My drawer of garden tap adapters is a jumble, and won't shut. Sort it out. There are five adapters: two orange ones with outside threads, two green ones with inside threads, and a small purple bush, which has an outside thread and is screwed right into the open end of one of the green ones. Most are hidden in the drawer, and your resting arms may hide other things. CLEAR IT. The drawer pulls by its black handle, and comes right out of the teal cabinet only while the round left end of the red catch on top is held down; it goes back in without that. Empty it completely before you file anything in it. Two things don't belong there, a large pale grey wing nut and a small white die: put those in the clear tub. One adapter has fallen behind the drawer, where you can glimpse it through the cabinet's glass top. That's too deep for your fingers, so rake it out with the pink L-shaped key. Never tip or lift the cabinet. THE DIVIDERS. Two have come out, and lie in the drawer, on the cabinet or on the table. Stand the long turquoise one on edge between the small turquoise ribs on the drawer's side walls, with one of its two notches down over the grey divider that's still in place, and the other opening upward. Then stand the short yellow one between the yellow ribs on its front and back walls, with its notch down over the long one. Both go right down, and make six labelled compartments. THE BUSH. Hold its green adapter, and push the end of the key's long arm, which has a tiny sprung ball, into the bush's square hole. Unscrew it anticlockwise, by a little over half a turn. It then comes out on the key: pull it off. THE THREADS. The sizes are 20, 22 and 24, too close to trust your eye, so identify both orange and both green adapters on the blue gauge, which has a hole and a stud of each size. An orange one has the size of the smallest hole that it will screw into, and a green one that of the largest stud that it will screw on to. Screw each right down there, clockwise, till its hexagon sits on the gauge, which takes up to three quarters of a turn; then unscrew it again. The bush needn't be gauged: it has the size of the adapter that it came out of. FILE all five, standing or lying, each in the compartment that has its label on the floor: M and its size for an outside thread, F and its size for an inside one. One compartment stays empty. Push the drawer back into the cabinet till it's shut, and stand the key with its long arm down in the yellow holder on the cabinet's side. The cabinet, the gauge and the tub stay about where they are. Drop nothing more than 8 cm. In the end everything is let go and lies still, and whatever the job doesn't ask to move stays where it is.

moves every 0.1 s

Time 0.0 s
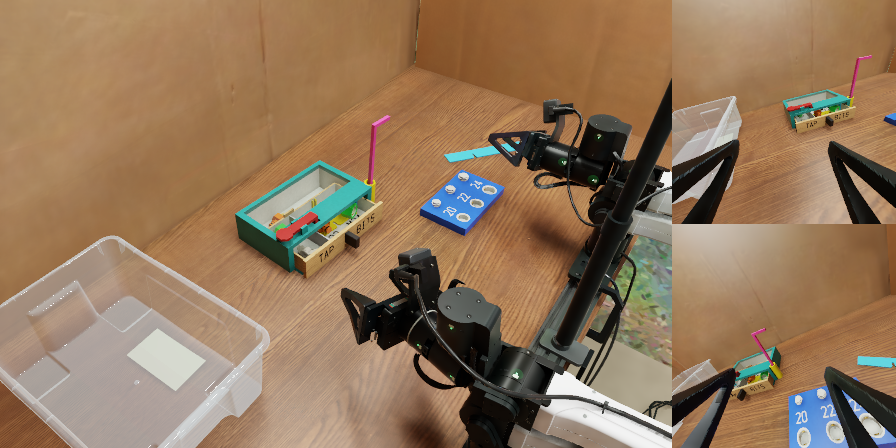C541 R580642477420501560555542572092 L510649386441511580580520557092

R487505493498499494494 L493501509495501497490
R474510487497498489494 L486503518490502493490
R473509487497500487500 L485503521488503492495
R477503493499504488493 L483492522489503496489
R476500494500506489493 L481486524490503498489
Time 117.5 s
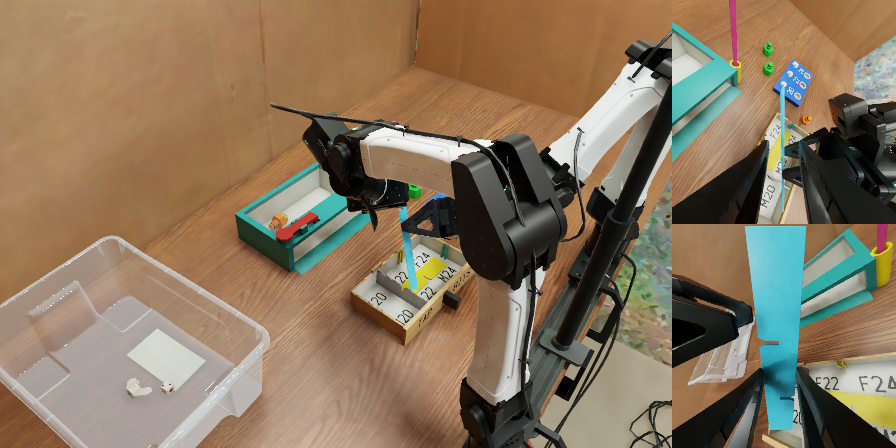C541 R531659430412543521546564561033 L525647436546566559588459478032

L502509503
L503509504
L503509503
L502509502
L500508501
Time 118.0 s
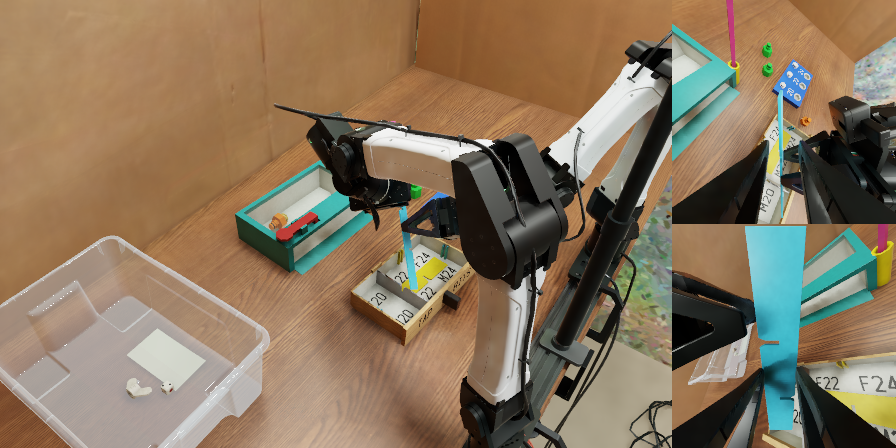C541 R531659430412543521546564561033 L526648437546566559589459478032

L500508500
L500508500
L500508500
L500506501
L500503500
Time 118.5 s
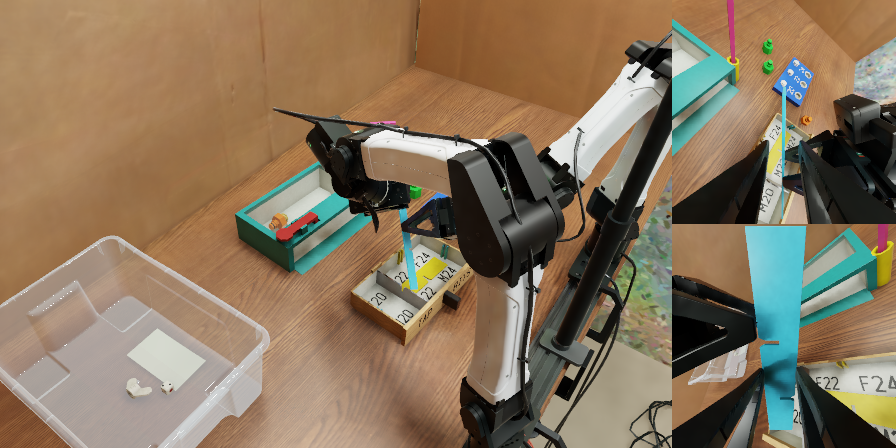C541 R531659430412543521546564561033 L526650437546567558588458479032

hold
hold
hold
L500500500500500501469
L500500500500500501469
L500500500500500501491
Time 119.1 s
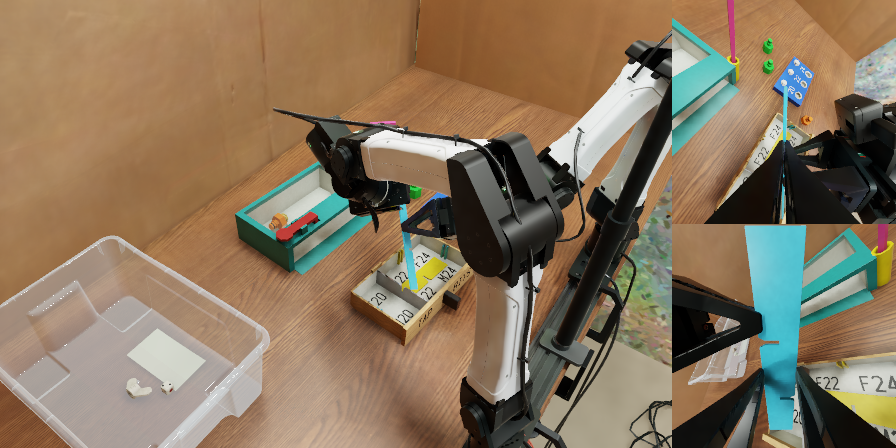C541 R531659430412543521546564561033 L526650437546567558588458479002

hold
hold
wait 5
R500500500500500499522
R500500500500500499522
R500500500500500500513
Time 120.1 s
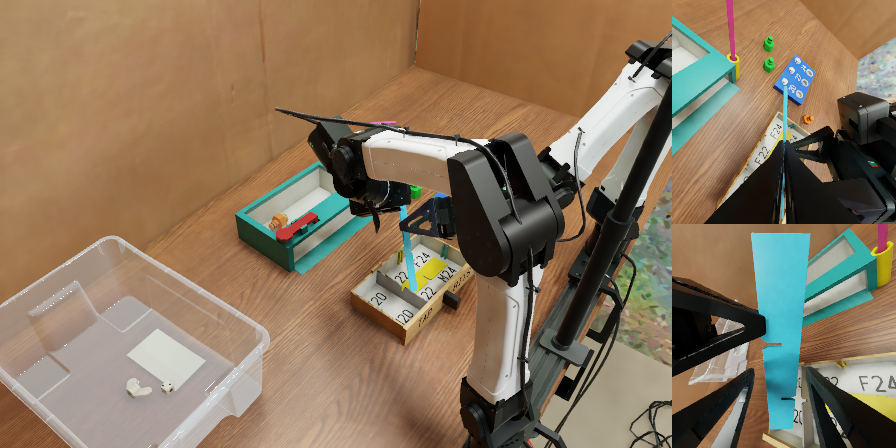C541 R531659430412543521546564561054 L526651437545568557589459479002

L499497500
L500497500
L500497500
R510497498 L500496500
R519494497 L500497500
R523492496 L500497500
R519495498 L500497500
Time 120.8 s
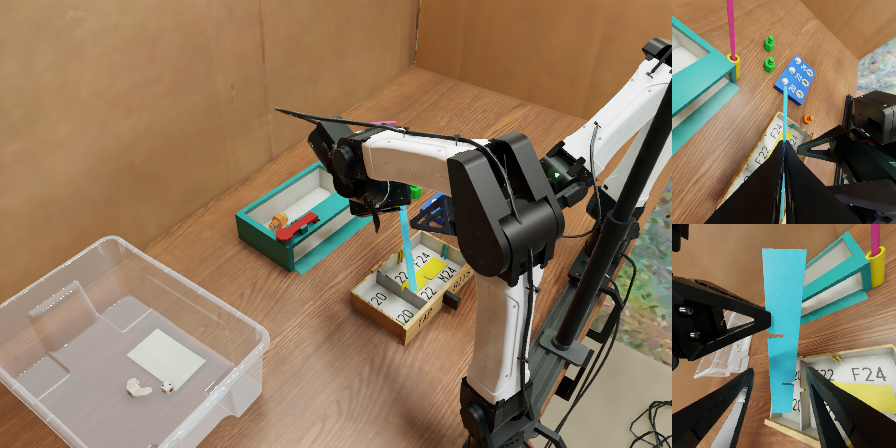C541 R536656428412543519545564562055 L526651437545568557589459479002

R521493497 L500497501
R526490494500503499500 L500497501
R519489496499503501500 L500497500
R508492501499504502500 L500498500
R503501504500504500500 L500498501
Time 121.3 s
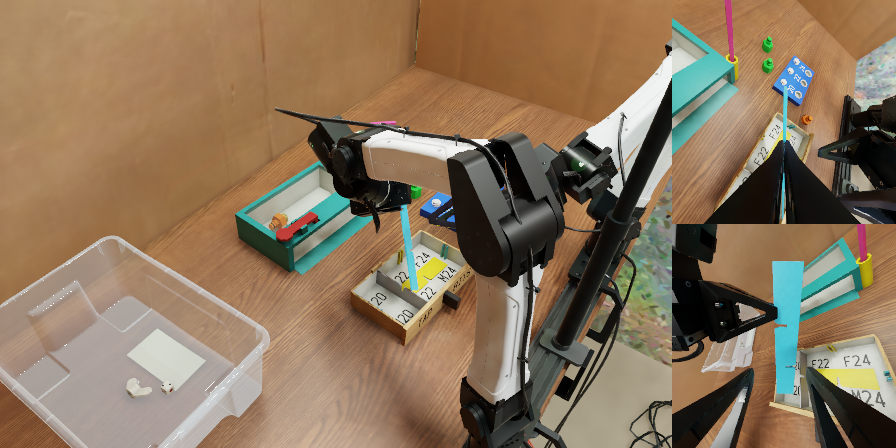C541 R542653426412543519545564562055 L527650437546568558588458478002

R502504502500503500500
R502502501
R502503501
R501503502
R501503502
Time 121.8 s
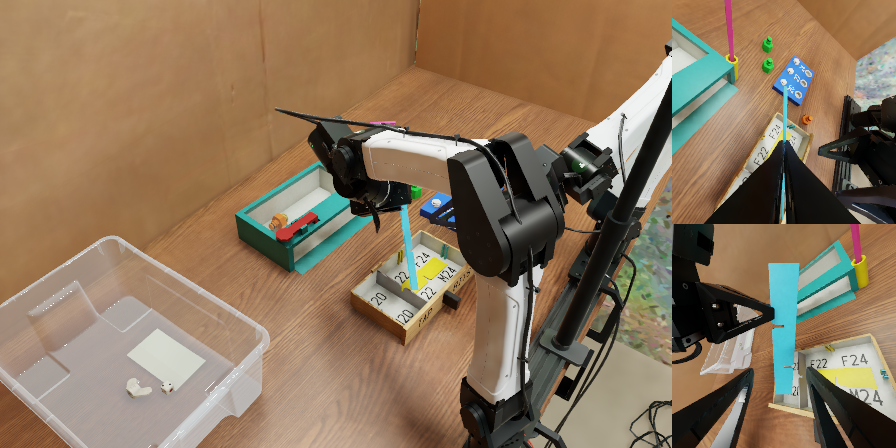C541 R543653427412543521546564561055 L527650437546568558588458478002

R500502500
hold
hold
hold
hold
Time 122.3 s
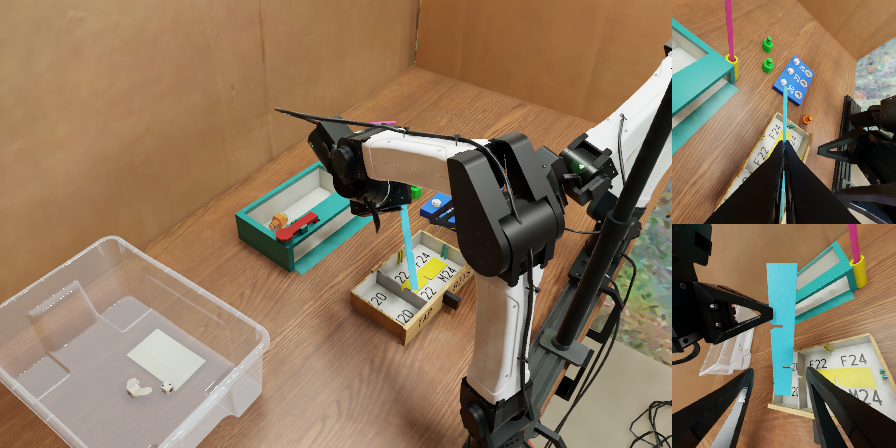C541 R543653427412543521546564561055 L527650437546568558588458479003

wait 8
R499499501504495495500 L495498488497505505499
R497498501508490490500 L491495476493509510499
R496498501510485488500 L486497468493513517499
R492490500509482490500 L480503465494515521499
R493494500510480490500 L480510461493517522499
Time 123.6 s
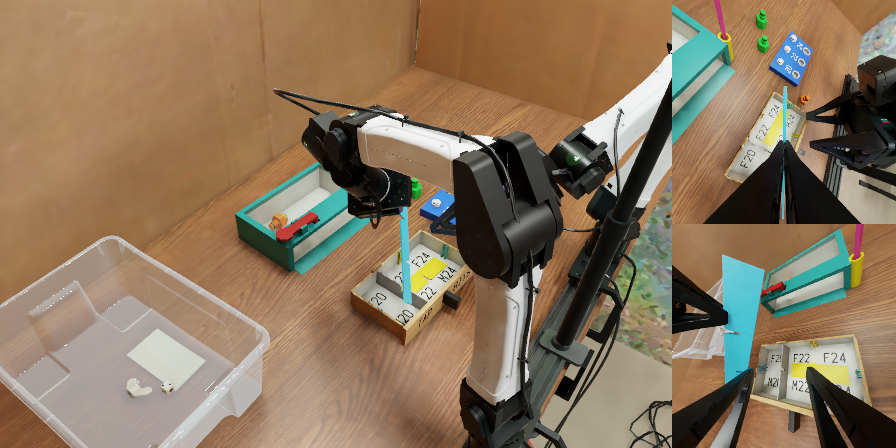C541 R544658429419556517549548573055 L525648427545577544589463474003

R494497499510479490500 L480512460492518523499
R494496498510479490500 L482515458492519523499
R494496498510479489500 L483517456491518523499
R492493497507484494500 L487515466493514517499
R493493498507483494500 L490519462489514515499
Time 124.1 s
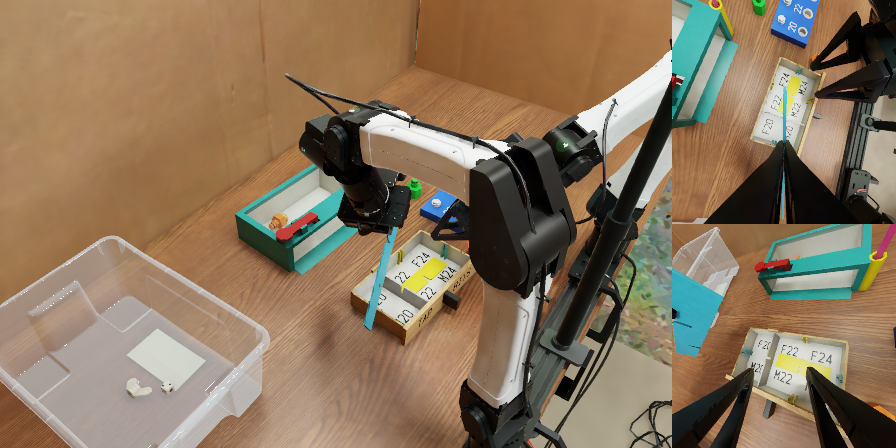C541 R545662430427568508539531587055 L520648414531589532590483459003

R494495500509483491500 L490521457486514515499
R494496502510481489500 L488521451485515517499
R493495502510480490500 L486519448485516518499
R493496502510479490500 L485517447484517518499
R493496502510479490500 L486518447483517518499
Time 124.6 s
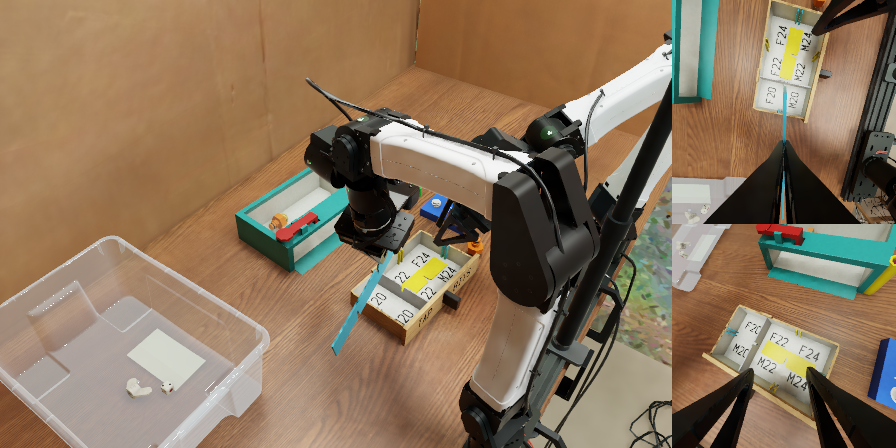C541 R546666431440580504524512596055 L516651400515597517584496446003

R493497502510479489500 L486518447482518518499
R493496502510479490500 L486517446482517517499
R493496503510479490505 L489514459485513512499
R493497504509479490505 L493512472488508507499
R493498504509479490500 L497512482491505503499
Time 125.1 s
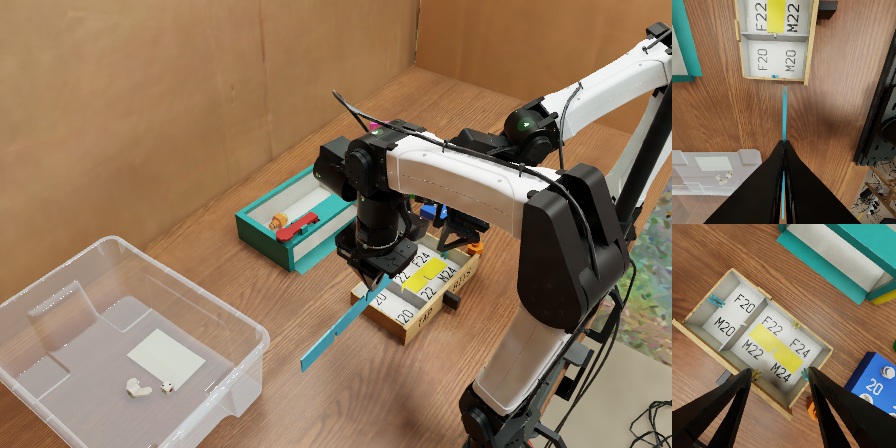C541 R546669433455589504504497600059 L512652389500600505576504435003

R494498504508479490500 L499512485492503500499
R494498504508479490500 L500512487493502500499
R494499505507479490500 L500511488494502499499
R494500504506478490500 L500509490495501499499
R494500504504478490500 L500506494497501500499
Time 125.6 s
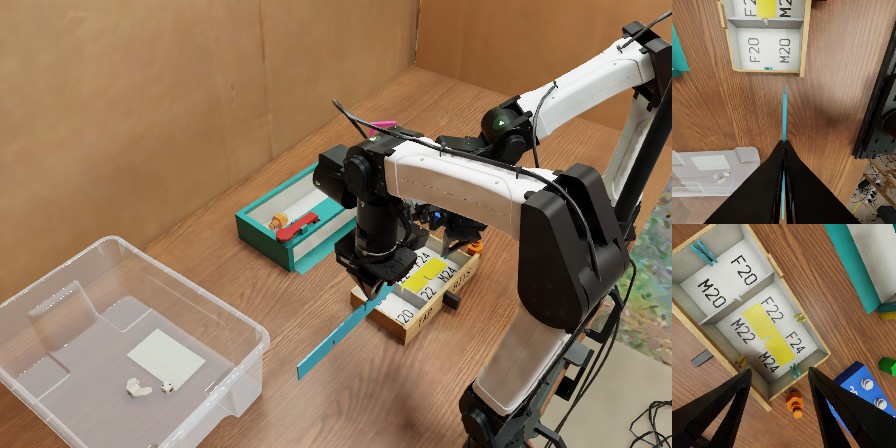C541 R548673434474596507474486596059 L512655385499600500574501433003

R494500503502477490500 L501504497
R493501502499476490500 L501502499
R494502500498476490500
R494502499497476490500
R495503499497476489500
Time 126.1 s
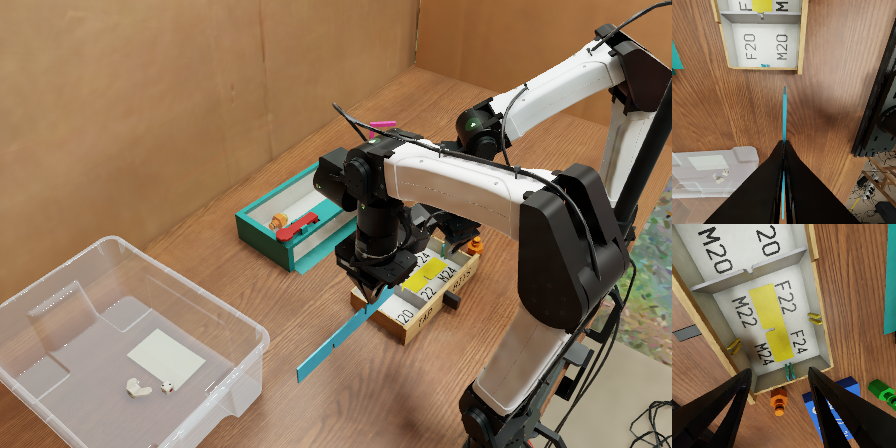C541 R548676435489599505449490586059 L512655385499600499574500433003

R494504500496476490500
R494505500496481493500
R494505500496487496500
R495503499496492498500
R495502500496494499500
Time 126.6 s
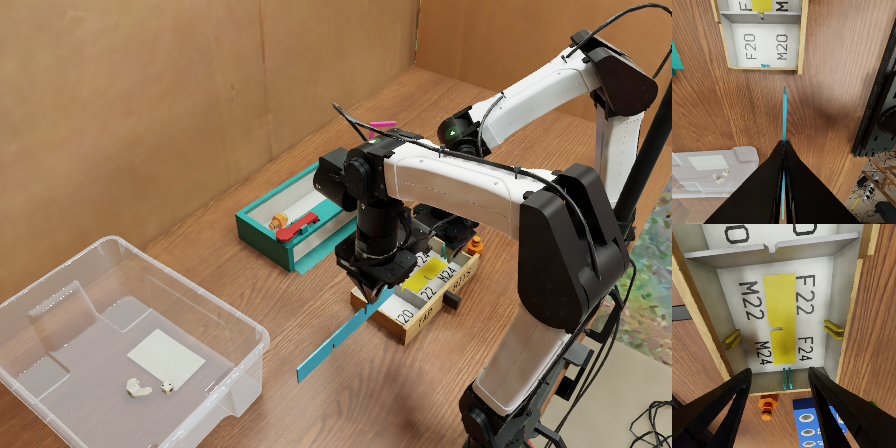C541 R548681435500600503431498572059 L512655385499600499574500433003

R495502500496495499500
R496504500496496499500
R495503500496497499500
R495500500496498500500
R494498500496499501500
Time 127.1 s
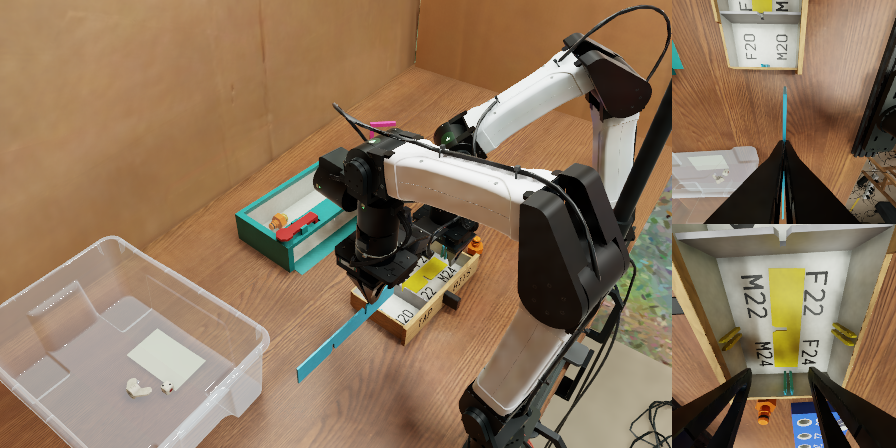C541 R549684435503600503427500569059 L512655385499600499574500433003

R494497500496500501500
R494497500496501501500
R494497500496501501500
R494496500497500502500
R495497499
